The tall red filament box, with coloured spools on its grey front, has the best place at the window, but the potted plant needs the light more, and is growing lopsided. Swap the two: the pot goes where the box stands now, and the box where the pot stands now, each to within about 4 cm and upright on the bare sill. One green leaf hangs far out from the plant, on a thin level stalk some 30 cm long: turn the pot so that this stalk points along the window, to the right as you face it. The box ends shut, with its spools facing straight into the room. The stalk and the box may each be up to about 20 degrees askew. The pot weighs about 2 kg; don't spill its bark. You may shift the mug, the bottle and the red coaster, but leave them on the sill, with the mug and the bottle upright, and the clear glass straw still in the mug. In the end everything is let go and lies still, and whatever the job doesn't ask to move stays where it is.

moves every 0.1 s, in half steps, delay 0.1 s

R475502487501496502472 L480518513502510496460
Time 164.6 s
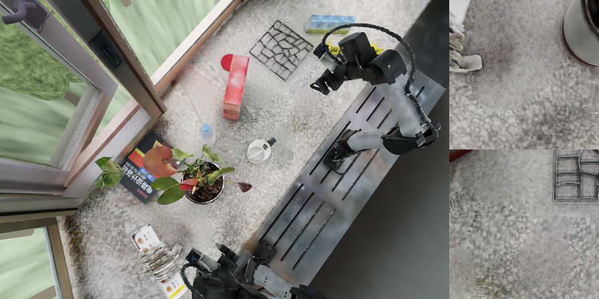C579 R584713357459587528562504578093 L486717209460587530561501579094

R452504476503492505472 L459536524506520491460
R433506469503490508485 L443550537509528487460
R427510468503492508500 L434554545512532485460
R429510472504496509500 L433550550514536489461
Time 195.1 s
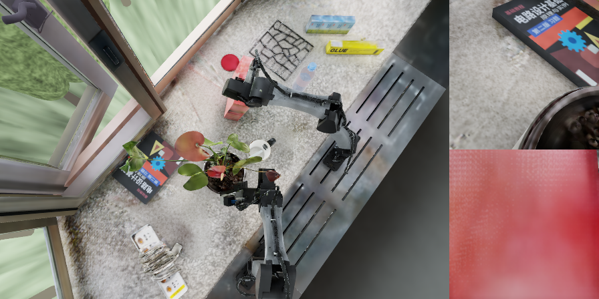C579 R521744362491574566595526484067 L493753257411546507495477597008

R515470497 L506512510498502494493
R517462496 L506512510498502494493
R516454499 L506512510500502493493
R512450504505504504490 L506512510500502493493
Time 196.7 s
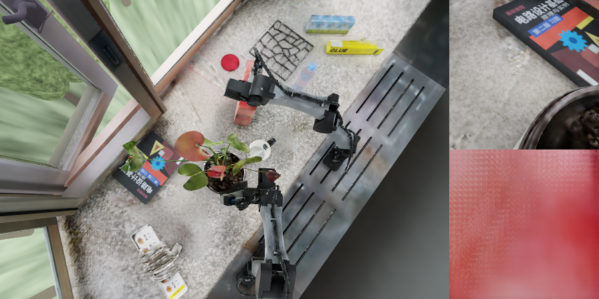C579 R525741357498581559598514484067 L493753257411546506495478597008

R490444525519506519490 L505510508501502494493
R495448522517504515490 L505510508501502494493
R499454520516504511490 L505510508501502494493
R504462517514504507490 L505510508501502494493
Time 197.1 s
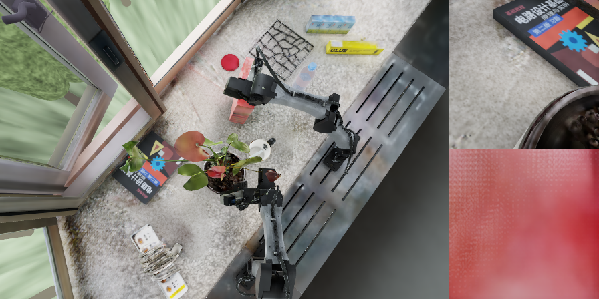C579 R524739359494579561597520484067 L493753257411546506495478597008

R505468511510502505490 L505510508501502494493
R504474507508502505490 L505510508501502494493
R502482503505500504490 L505510508501502494493
R498492501 L505510508501502494493
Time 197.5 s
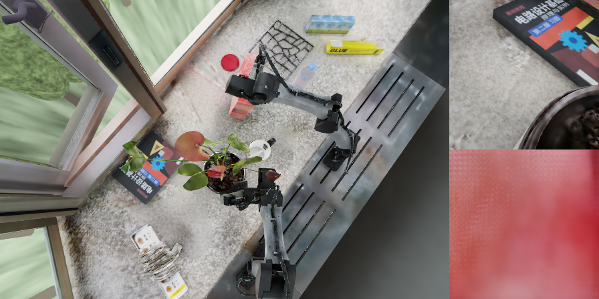C579 R525735360493575565596523483067 L493753257411546506495478597008

R496502498 L505510508501502494493
R494510499 L505510508501502494493
R494512499 L505510508501502494493
R494512499 L505510508501502494493
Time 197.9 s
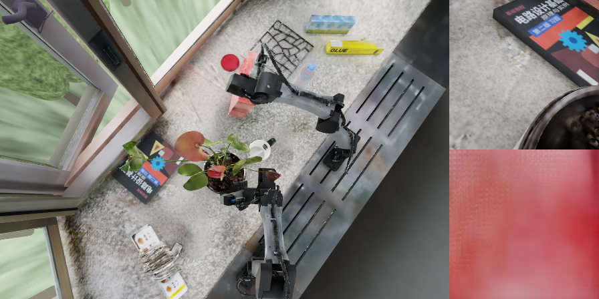C579 R525734360493575566596524483067 L493753257411546506496478597008

R496512498 L505510508501502494493
R496512498 L505510508501502494493
R498512497 L505510508501502494493
R499512498 L505510508501502494493
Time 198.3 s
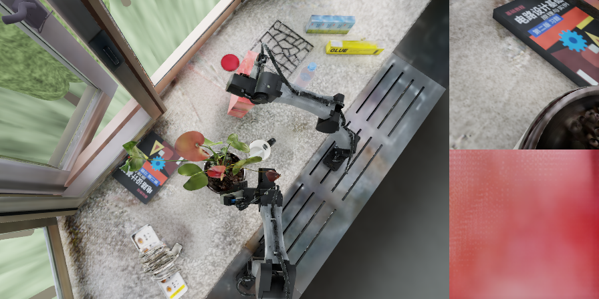C579 R525734361492575566595525484067 L493753257411546506496478597008

R501512497 L505510508501502494493
R511512495497492492490 L504510509501504494493
R522512493498486489490 L501508509501506494493
R534506490497478485490 L498508508501508494493
R543488489499472487490 L495508508503512493493
R546474490500466488490 L494508506504516495493
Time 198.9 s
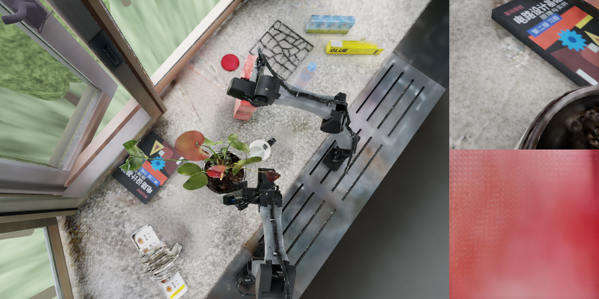C579 R529740359495576565599514491067 L493753258412546508498479598008

R548472490498464489490 L493508507504518495493
R551480486498464489490 L492508505503518493493
R552492481494464487490 L490508506503518493493
R555504472492466488490 L488508508503518493493
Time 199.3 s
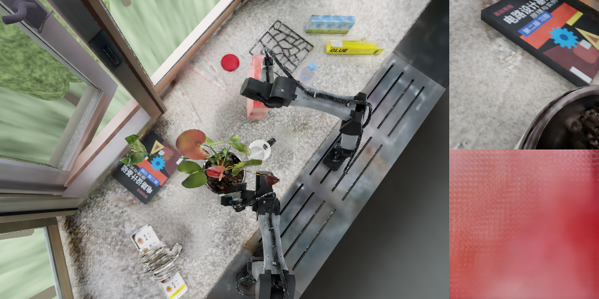C579 R539735358490575566599508506067 L491753258412546514505479598008

R557508466491466489490 L489508509503520493493
R560508459491468494490 L489508509503520493493
R562504456492470498490 L489508509505522492493
R560504452493474500490 L490508511505524492493
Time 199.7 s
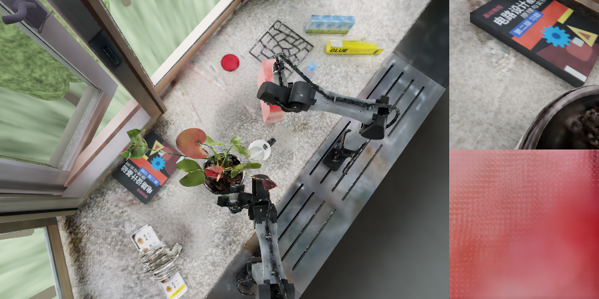C579 R552736353486576563598502519067 L489753258414546521513480597008

R556504450492474503490 L489510512505524492493
R550510444492476503490 L490510514505526492493
R545514438491476501490 L490510514505528492493
R534518423491478501490 L489510516505530492493
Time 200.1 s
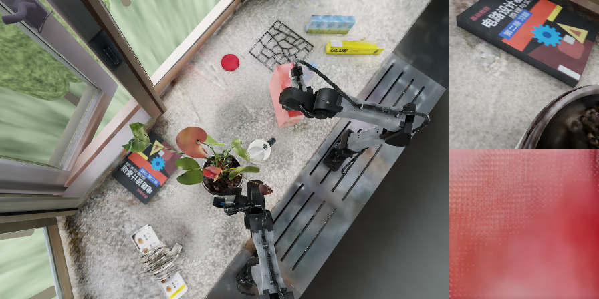C579 R566734347480575563596503527067 L486753258416546529522480596008

R528520418490482499490 L489510516503532493493
R521524410489490498490 L490510518503534493493
R520526409490498495490 L491510520503536493493
R515526412491506494490 L491510520503538493493
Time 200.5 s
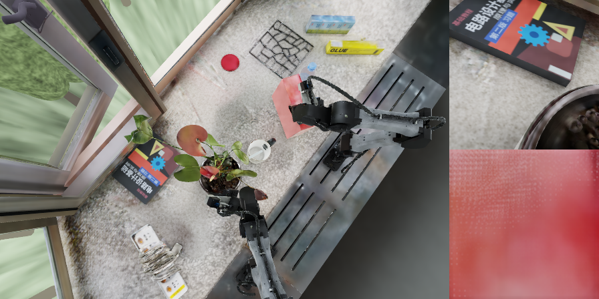C579 R570734333472576559593506537067 L483753258420547538533480592008

R515526419495512492490 L492512522502538492493
R516524433498516489490 L495512522502538492493
R517520444501518487490 L498512523502538492493
R514516458505518485490 L502512522501538494493
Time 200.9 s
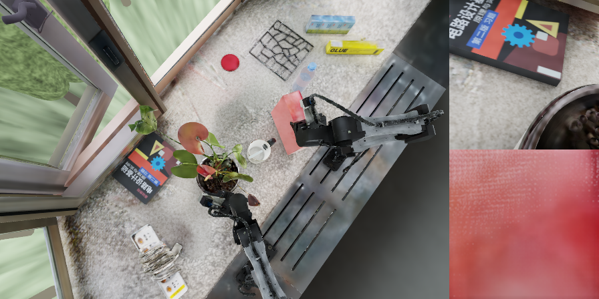C579 R571736320470578555593510536067 L479753260427548548544480587008

R512510466506516487490 L504512521501540494493
R509508477507514486490 L505514523501540494493
R512512485509512485490 L507514522501540494493
R513520494511510481490 L508514523500538493493
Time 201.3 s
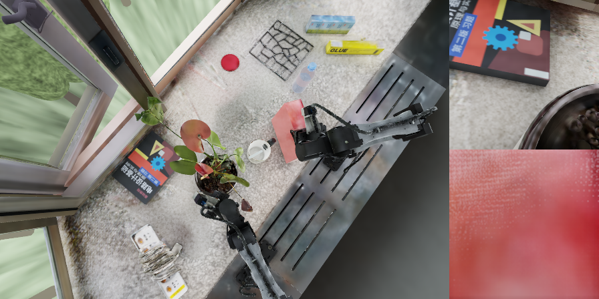C579 R571737313470578555594514531067 L476753262434548558556480580008

R516528499512508478490 L509514525500538493493
R517534504512506478490 L507514526500540493493
R517542508513504475490 L507514526500540493493
R517548508513502475490 L508514528498540494493
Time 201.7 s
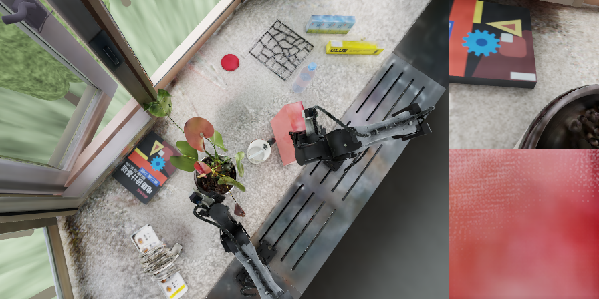C579 R571738312470578555595516528067 L474753264443547568567479571008

R517550508512502474490 L510514527497540492493
R517540508513500475490 L509514530497542492493
R516530506511500476490 L511514528497542492493
R517526508511500476490 L513514532497544492493
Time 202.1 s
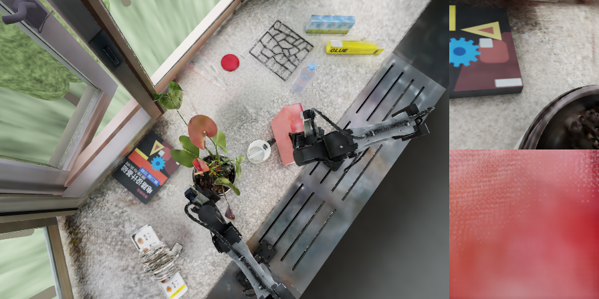C579 R571741312471578556595515528067 L471753267455547576578479559008

R517522508513500475490 L513514532497544492493
R520522509513500475490 L515514535497546492493
R521522510512500474490 L518514536497548492493
R523522509512502474490 L521514536497548492493
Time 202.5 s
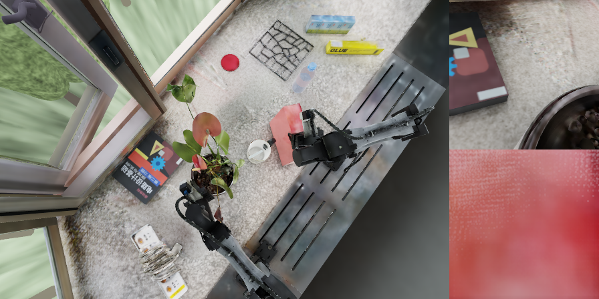C579 R570742312472578556595514528067 L469753272469547583587479544008

R523516509509502477490 L522514538496548491493
R522508508506500484490 L525514539495548492493
R519504504504500488490 L527514538495548492493
R519504504504498488490 L528514537495548492493
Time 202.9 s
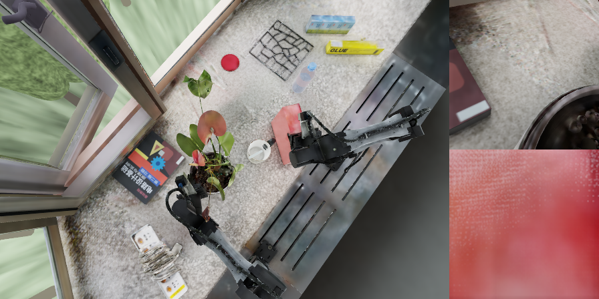C579 R571744313476577559596509527067 L468753277487547587595480525008

R514504503503498491490 L532516534495548492493
R508504502501498494490 L533516533495546492494
R506502501 L535516532495546492493
L538516530495544492493
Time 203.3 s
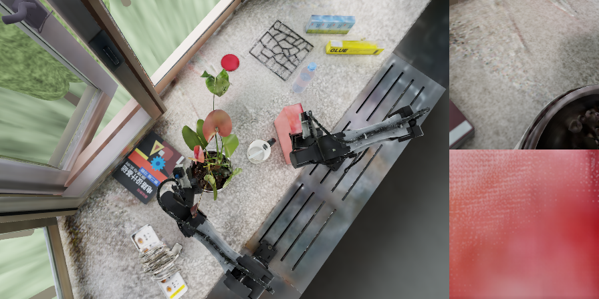C579 R572744313478577560596506528067 L468753282505548588598480505008

L538516530495542492494
L541516526493538493494
L541516526493538493494
L542518525493536493494
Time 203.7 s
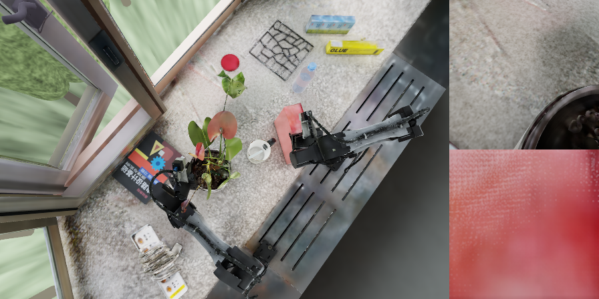C579 R572744313478577560596506528067 L469753286521548585597480488008

L544518524493534493494
L546518523493532493494
L546518523491532494494
L542518518491524494494
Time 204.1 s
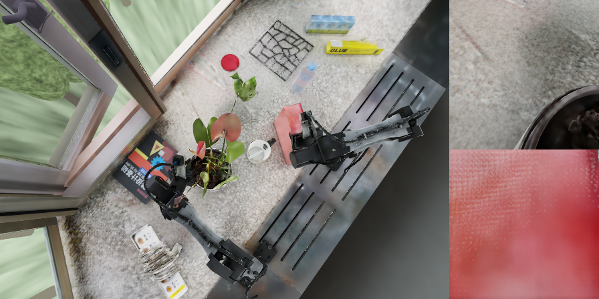C579 R572744313478577560596506528067 L471753289533547582594480474008

L541518516491524494494
L541518516491522494494
L540518515491520494494
L541518516491520494494
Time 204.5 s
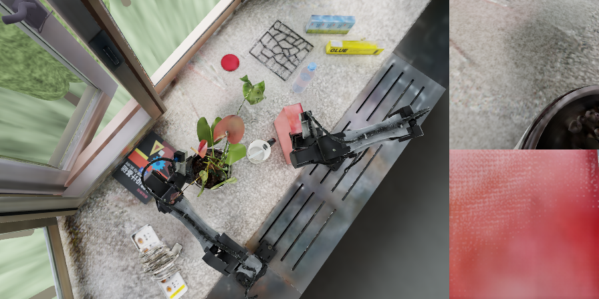C579 R572744313478577560596505528067 L472753291540547578592480466008

L542518518491522494494
L540518515491520494494
L538518511491514494494
L535518506491510494494
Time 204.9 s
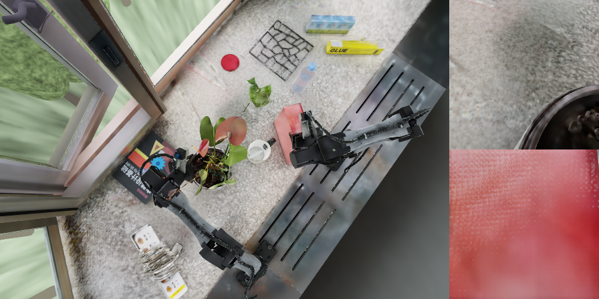C579 R572744313478577560596505529067 L473753292545547576589480459008

L532518506491508494494
L532518506491506494494
L530518507491506494494
L529518505490504495494
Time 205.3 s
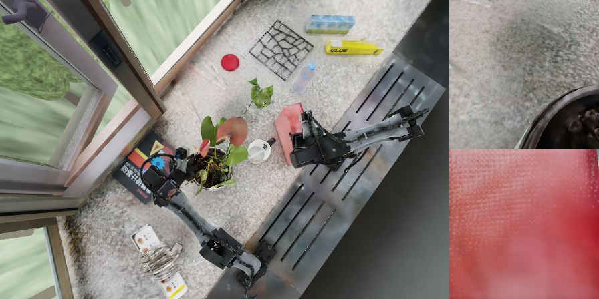C579 R573744313478577560596504529067 L474753292546547575589480458007

R496500498 L525518503490504495494
R496502498 L520518501490502495494
R496500498 L514518500490500495494
R498500497 L511518498490500495494
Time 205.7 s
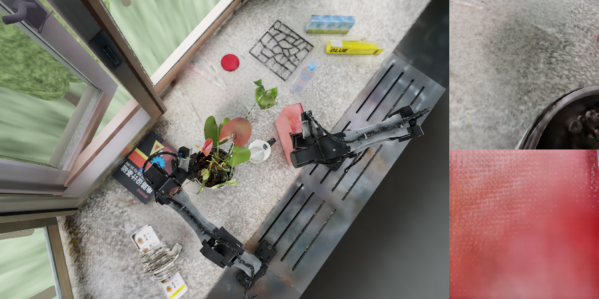C579 R573744313478577560596504529067 L477753293548547574587480456007

R498502497 L505518497490498495494
R496500498 L505518497490498495494
L505518497490498495494
L505518497490498495494
R498500497 L505518497490498495494
R498500497 L504518495490498495494
R498500497 L504518495490498495494
L504518495490498495494
L504518495490496495494
L504518495490496495494
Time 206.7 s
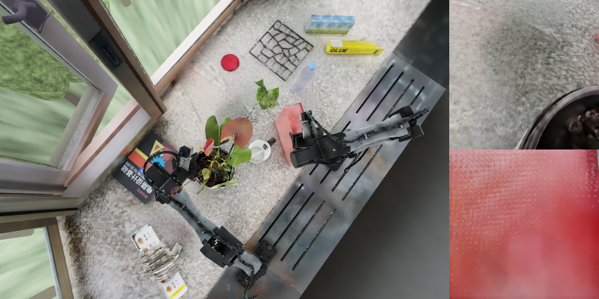C579 R573744313479577560596504529067 L477753293549547574587480455007

R496500498497500499527 L504514495490496495526
R496500498499500498527 L504512495490496495526
R496500498500500500524 L501498497493498497520
R503518493497500495500 L485474498505496504500
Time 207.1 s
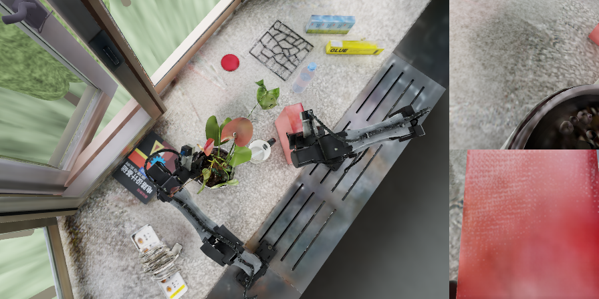C579 R572741314475575562596508529092 L480755293551548571586473456032

R507514496495500492500 L480460499509494503500
R506502498495500492500 L478446500516494499500
R503482505495500492500 L478436500522492498500
R499464510495500492500 L477424501528492496500
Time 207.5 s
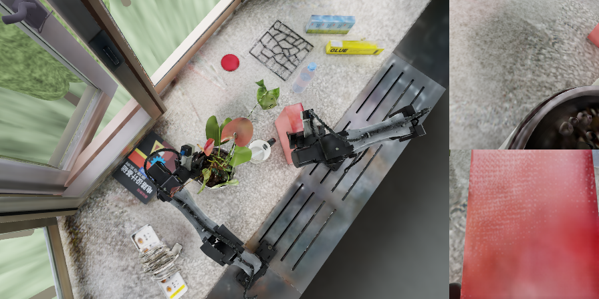C579 R572739314476575562596507529092 L480755293551548571586471458033

R495460515493500493500 L477426501528492499500
R498470515495498489500 L477424501527494504500
R500482512495496489500 L478424500527496509500
R500492507494496487500 L478424500526496512500
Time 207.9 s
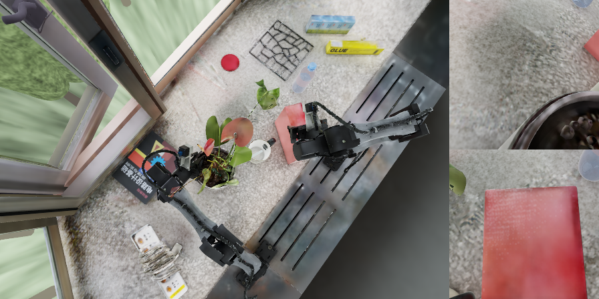C579 R571731318476575562596509527092 L480755293552545573585466460033

R498496504495496489500 L478424500528498513500
R495498503494496490500 L478424500526498514500
R494500502495496492500 L481424500525498513500
R492500503493498493500 L482430502525498513500
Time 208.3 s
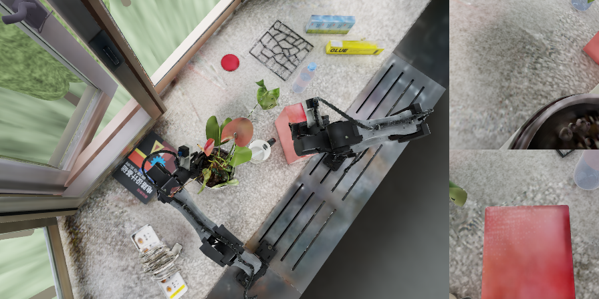C579 R571728320476575562596507528092 L479752293552543574585467459033

R491500501493498493500 L484448501519500511500
R491502501493498493500 L486478504511500510500
R492508495493496493500 L489504505
R495514492493496493500 L490510506
